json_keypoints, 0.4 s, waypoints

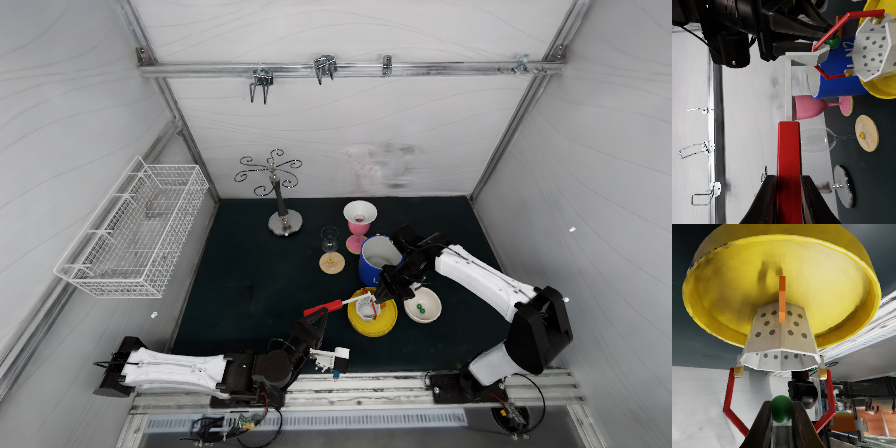R 204 -61 155, -21 59 -78, -93 -36 -2, 16. L 133 94 218, 82 -56 -7, -2 10 -99, 18. Camera -131 64 888, 64 -1 -77, -2 -100 0
{"right": {"points": [229.0, -131.1, 248.8, 221.0, -54.5, 155.1, 187.6, -67.2, 154.4]}, "left": {"points": [34.5, 161.3, 227.0, 133.1, 95.8, 199.5, 133.7, 92.0, 237.2]}}

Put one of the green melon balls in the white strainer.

{"right": {"points": [230.1, -132.0, 242.1, 221.8, -56.7, 147.5, 190.4, -67.7, 147.4]}, "left": {"points": [34.5, 161.3, 227.0, 133.2, 94.9, 208.4, 133.6, 92.9, 228.3]}}
